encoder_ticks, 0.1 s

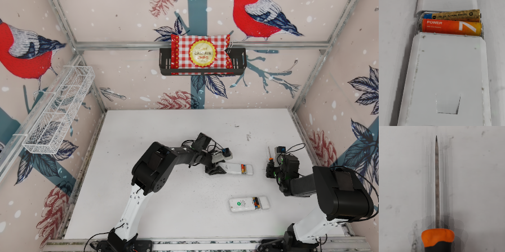R joints -5 96 22 35 0 0, 358 -338 13, 77 -7 -63, -9 -100 0, 24. L joints -37 131 82 -4 42 40, 346 -98 14, -5 -80 -60, -100 4 2, 57. Camera -126 70 885, 64 -1 -77, -1 -100 0
1994,3136,2295,2447,2053,2049,24,1626,3543,2980,2008,2527,2499,57

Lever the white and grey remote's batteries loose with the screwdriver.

1997,3132,2285,2459,2055,2050,12,1626,3543,2980,2008,2527,2499,42
